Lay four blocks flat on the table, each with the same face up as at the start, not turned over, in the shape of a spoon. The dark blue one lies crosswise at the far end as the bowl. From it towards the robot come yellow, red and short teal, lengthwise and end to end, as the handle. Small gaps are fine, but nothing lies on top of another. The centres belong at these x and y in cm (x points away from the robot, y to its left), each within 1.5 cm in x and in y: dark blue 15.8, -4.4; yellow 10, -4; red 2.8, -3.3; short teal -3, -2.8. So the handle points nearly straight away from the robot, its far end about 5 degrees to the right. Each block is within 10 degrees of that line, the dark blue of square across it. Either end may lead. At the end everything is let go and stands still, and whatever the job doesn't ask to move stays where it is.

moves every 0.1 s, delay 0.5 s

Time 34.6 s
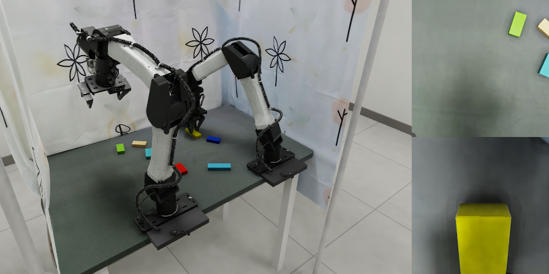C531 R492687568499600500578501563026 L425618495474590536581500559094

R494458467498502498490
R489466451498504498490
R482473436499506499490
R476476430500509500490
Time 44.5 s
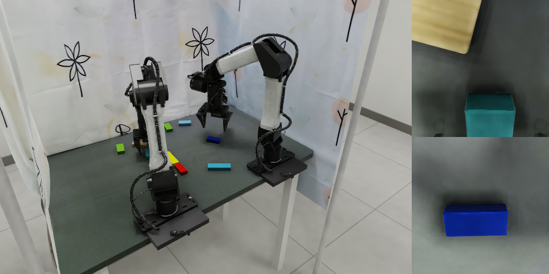C531 R514674552500600500594500465086 L450690527500600498598501520057

L497465510512500504488
L503454504508499503490
L508445498504497501490
L525455478499494500490
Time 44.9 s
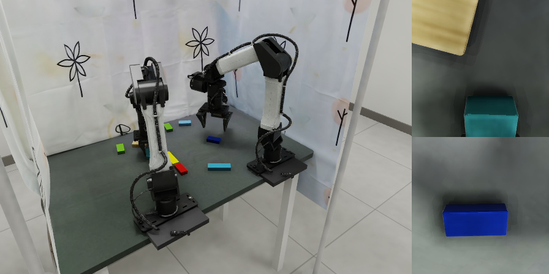C531 R514674552500600500594500465086 L450690526500600498598501520025

L538466460497490499490
L554477440496486498490
L560485428495483498490
L562490426495480499490
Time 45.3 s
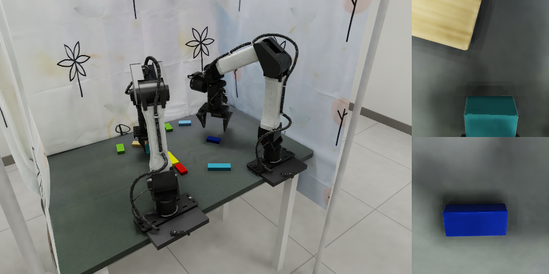C531 R514674552500600500594500465086 L451683528498600505598501521025

L561491428496478499490
L555496435497477500490
L547502439497477500490
L531511454496479500490
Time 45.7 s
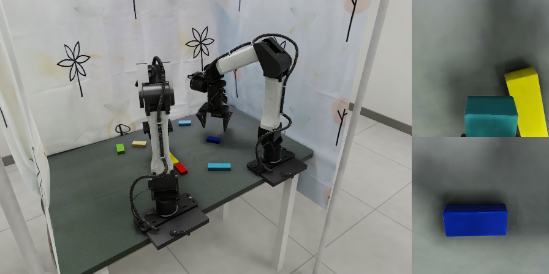C531 R514674552500600500594500465086 L467676515499600503596500527025

L519516466497481501490
L507519483498485501490
L502520496501489500490
L501518504503493499490
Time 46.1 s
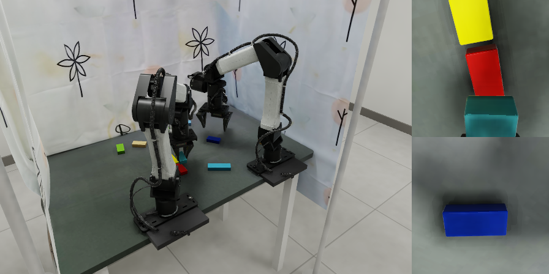C531 R514674552500600500594500465086 L488676495500600502593500538025

L501517506503496500490
L500510506503497500490
L500503506503498500490
L500499504
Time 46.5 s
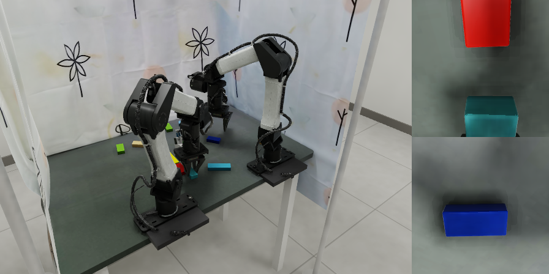C531 R514674552500600500594500465086 L493683485498600496587503549025

L499498502
L499498501
L498498500
L498498500
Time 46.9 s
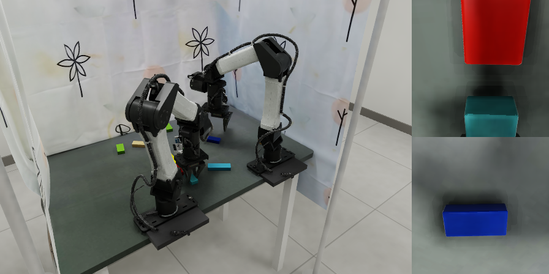C531 R514674552500600500594500465086 L494688485499600498585502552026

L498498500
L498498500
L498498500
L498499500
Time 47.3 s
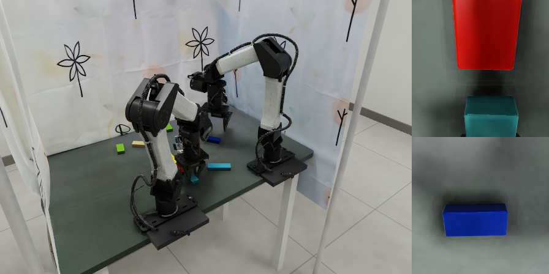C531 R514674552500600500594500465086 L494688486500600499585501553026

L499499500
hold
R499505501 L496499505502500500490
R498510501501500501500 L493499511503500499490
R497517503503500503500 L493501513503501500490
R496524504504500505500 L494503514503502500490
R496531505504500505500 L498503512502503500490
R494531506505500506500 L499503510502503500490
R492523507505500506500 L500502509502503500490
R493516506504500504500 L501502508502502500490
R494511506503500503500 L501502508
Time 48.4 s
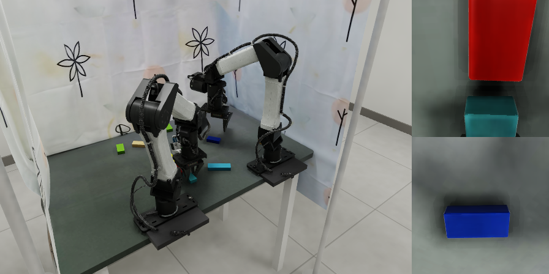C531 R515677552500600500594500465086 L492688487500600500584500554026

R496510504 L501502508
R498510502 L500504505500502501490
R499510502 L499505503498501501490
R502515499499500497500 L499503502499501501520
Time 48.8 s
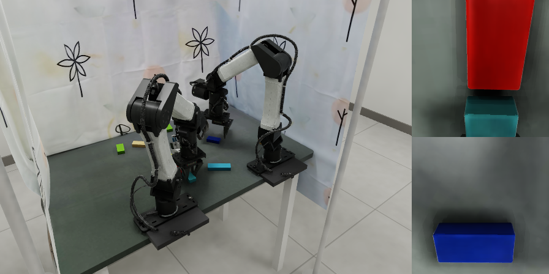C531 R514682553496600503593505464086 L491688488500600500584500554025

R505520498497500494500 L499500502500500501520
R505520497496500493500 L500497503501500500515
R505517498496500494500 L500497503
R503510499498500496500 L503481511510500497500
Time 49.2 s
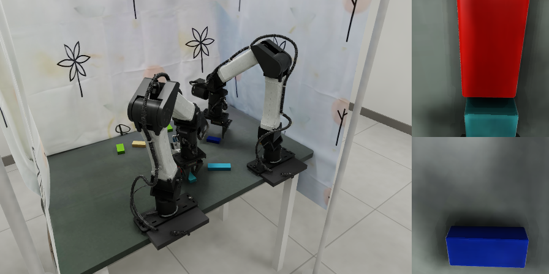C531 R513683553494600504593507465086 L491690489500600499585501552025

R502506500 L507466519520500493500
R501503500 L501446515514500495500
R501503500 L494436506502500500500
R501503500500500499460 L476452491492501503505
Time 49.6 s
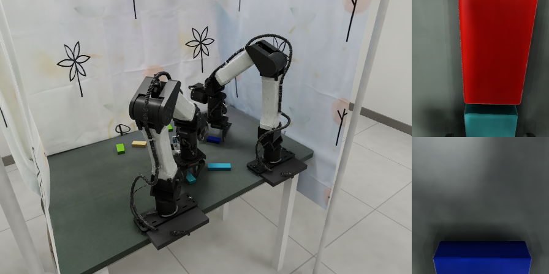C531 R514688553499600501593501464086 L491690489499600498585502552044

R501503500500500499460 L462473474488501504505
R502502500500500499460 L447494458485502505508
R502502499499500499460 L444496456487504503506
R496482504505500506460 L449498459489507502509
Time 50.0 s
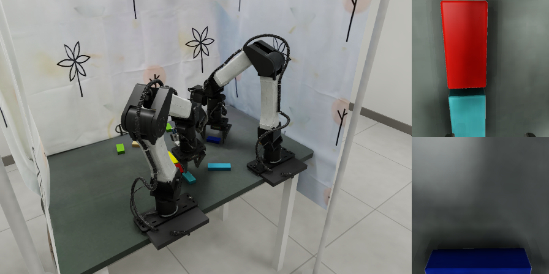C531 R514688553499600500593501464086 L492676496505599515584488552044

R489463508510500513460 L456501461490509501506
R484448505507497509490 L472502468491511500500
R480440500502493502490 L483502475493510499500
R468453490498484496490 L494502482494509499500
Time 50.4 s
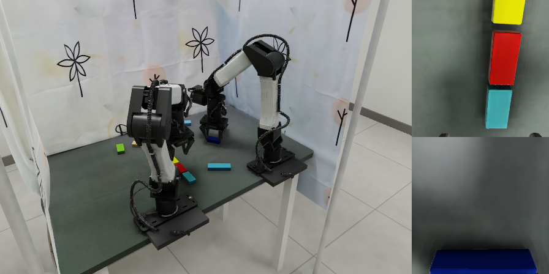C531 R514689553499600500593501464055 L476669492500600509581495558054

R461470477497475493490 L501502486495507499500
R455490465496466490490 L504502488496504499500
R448496462497461490490 L504501489496502499500
R439494465498459492490 L504501489496501499500
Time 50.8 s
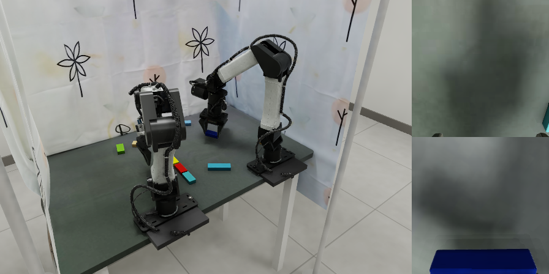C531 R509678556491599507593511465055 L463669485499600503582499558060

R436492466498457494490 L504501489496501499500
R443498469498460494490 L504501490497501499500
R452505471498462494490 L503501493
R471516477498470494490 L502500496
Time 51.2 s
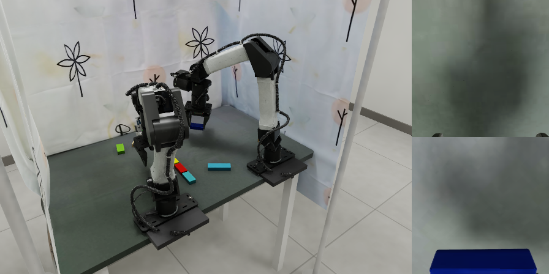C531 R491673549495600503600505495055 L462669484499600502585500553060

R483523482498477494490
R496522489498486496490
R497519493498492498490
R496514495499495501490
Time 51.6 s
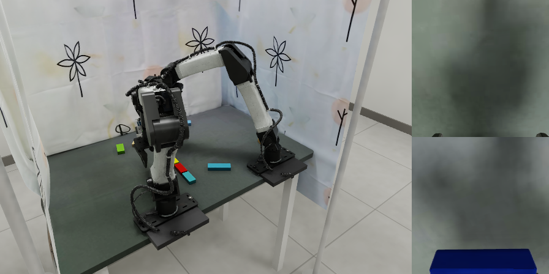C531 R467674540496600502594503535055 L463669482500600499585501552060

R497516495499497501490
R498514494
R497509494
R497503495
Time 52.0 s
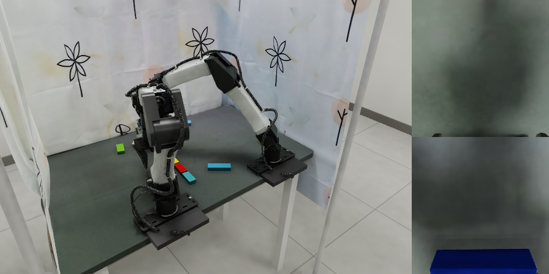C531 R464682537502600500587498550055 L463669481500600499585501552060

R498501494
R498501494
R499501494
R499501495
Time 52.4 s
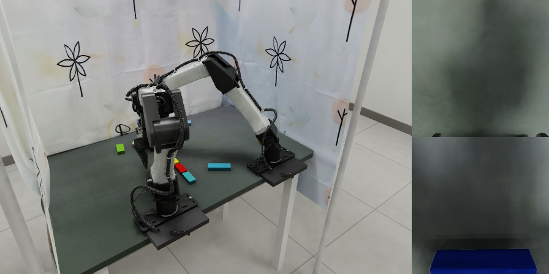C531 R464686537502600500586498551055 L463669481500600499585501552060

R500501495
R500501497
R500501498
hold
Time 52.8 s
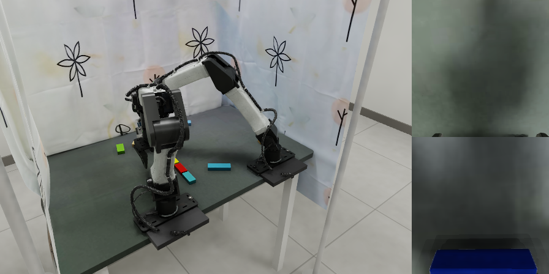C531 R463686537501600500586499551055 L463669481500600499585501552060

hold
R503501492499500501490
R507501486
R508501484
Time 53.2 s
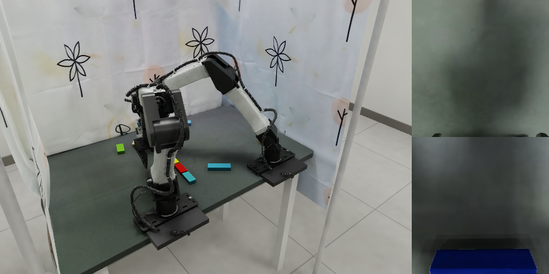C531 R463686536501600500585499552055 L463669481500600499585501552060

R505496484500501503490
R504495488
R504495492
R503495495
R503495496
R503495496
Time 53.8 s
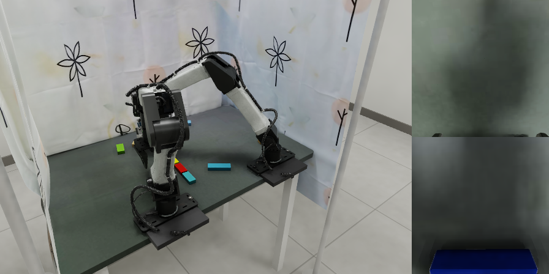C531 R465689533501600500584499554055 L463669481500600499585501552060

R503495496
R503497497
R504500497499501499490
R503499499499500499520
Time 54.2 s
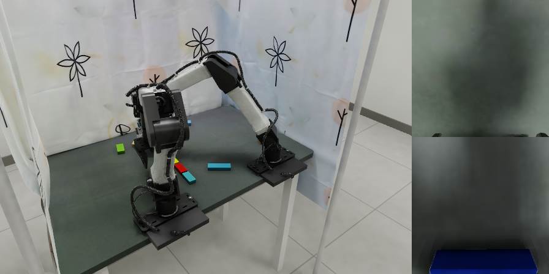C531 R465689532501600501584499554055 L463669481500600499585501552060

R502499499499500499520
R502498499499500499518
R500496500
R496480502500500504500
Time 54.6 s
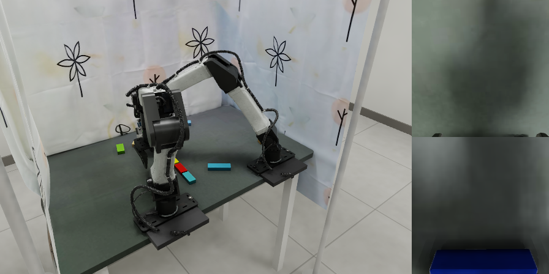C531 R466689531500600501585499552055 L463669481500600499585501552060

R493464503501501509500
R498440506501501506500
R505418508500500503500
R522420514
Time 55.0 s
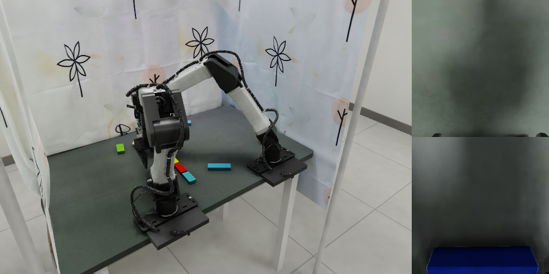C531 R466689530501600500585499553073 L463669481500600499585501552060

R540431519500500498500
R564454525499500495500
R575473529499500494500
R573487527499499494500
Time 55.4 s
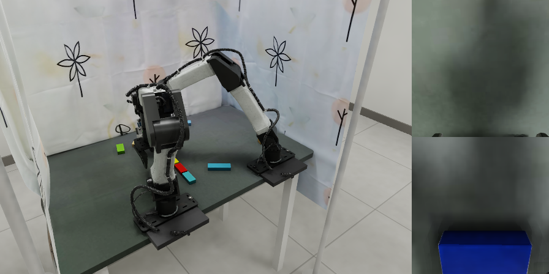C531 R465680531497600500585502553074 L463669481500600499585501552060

R562490525499498496500
R542489519500497499500
R529490514500496500500
R516491508500496500500
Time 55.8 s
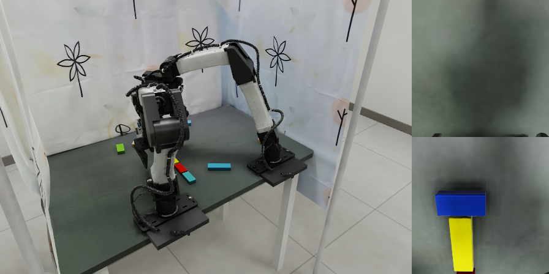C531 R478664536497600500586502551074 L463669481500600499585501552060

R509492505
R506492505
R506491504
R506491504
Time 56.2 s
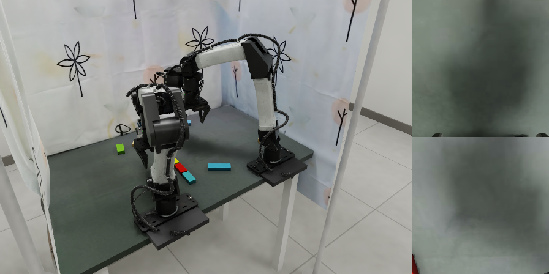C531 R495663542501600499586499550074 L463669481500600499585501552060

R505492503
R503493502
R501495501
R499497501
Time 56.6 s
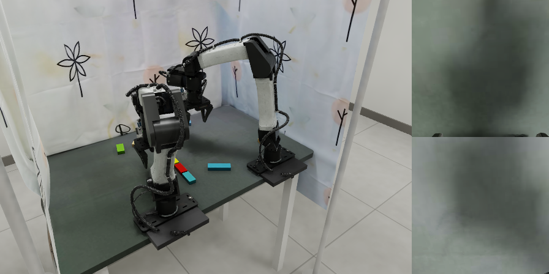C531 R496663543501600499585499553074 L463669481500600499585501552060

R497497502
R497497502
R496497502
R497498501
